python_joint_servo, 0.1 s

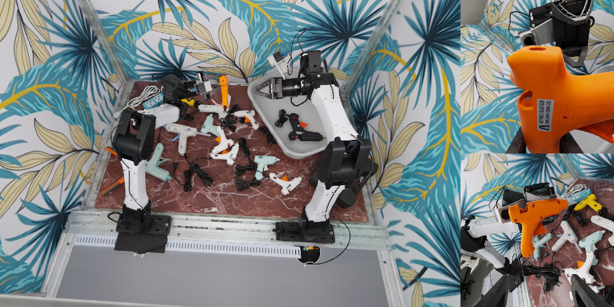R joints 8 104 103 -49 -68 -2, 395 -93 336, 10 95 -28, 66 -28 -70, 62. L joints -15 120 80 67 62 25, 459 22 315, 17 -96 21, -62 -27 -73, 29. Camera -188 -31 951, 48 2 -88, 5 -100 0
right.servo_j([0.142, 1.812, 1.806, -0.860, -1.189, -0.028])
right.gripper.move(0.062)
left.servo_j([-0.269, 2.091, 1.399, 1.169, 1.074, 0.430])
left.gripper.move(0.029)

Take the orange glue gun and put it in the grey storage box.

right.servo_j([0.149, 1.835, 1.807, -0.814, -1.254, -0.049])
left.servo_j([-0.267, 2.076, 1.429, 1.207, 1.074, 0.411])
left.gripper.move(0.000)
